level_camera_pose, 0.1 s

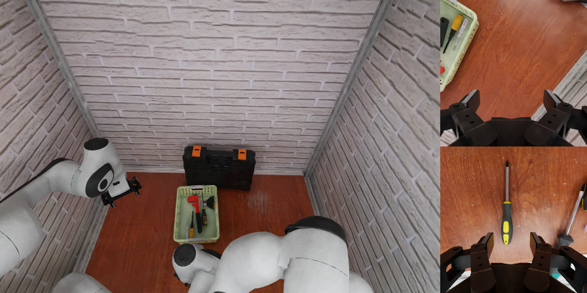R -92 1066 260, 1 100 3, 99 -1 -16, 49. L -370 843 497, 0 100 0, -83 0 -56, 85. Camera 1157, 1 73 69, 100 -1 0
R477766315501600503599499484049 L408711374500600500417500444085

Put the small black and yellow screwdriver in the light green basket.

R474776314500600500598500481049
